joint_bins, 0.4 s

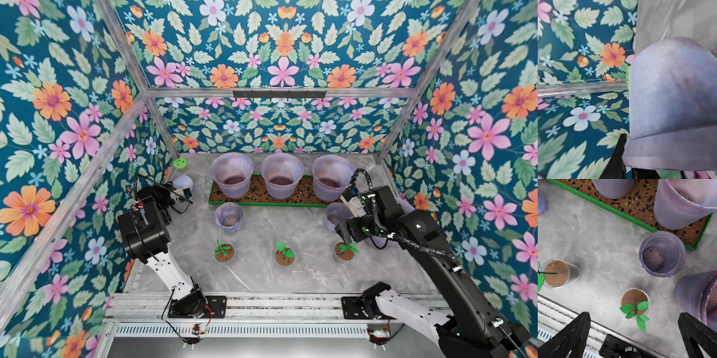R joints 25 58 73 -74 0 0, 206 -209 247, 44 20 -87, 42 -91 1, 90. L joints 32 113 52 44 27 96, 473 509 106, 96 6 -26, -26 -3 -96, 6. Camera -107 58 890, 62 0 -79, 0 -100 0

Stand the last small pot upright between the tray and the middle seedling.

128 128 128 128 128 128 255 127 117 155 91 127 128 0
